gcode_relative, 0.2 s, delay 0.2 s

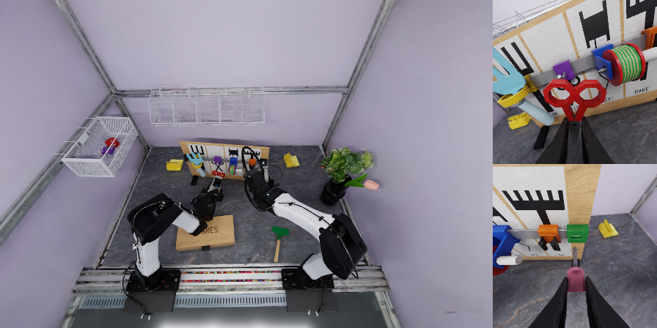R 375 -135 181, 84 -9 -54, -11 -99 -1, 23. L 399 80 128, 99 -12 -4, -12 -93 -34, 17. Camera -120 -66 886, 63 0 -77, -1 -100 -1

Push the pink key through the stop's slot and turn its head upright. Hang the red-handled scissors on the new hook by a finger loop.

T1 G91 G1 X0.0 Y0.0 Z0.0 A0.0 B0.0 C0.0 S16.4
T2 G91 G1 X3.9 Y-1.2 Z0.5 A0.1 B0.1 C0.2 S10.3
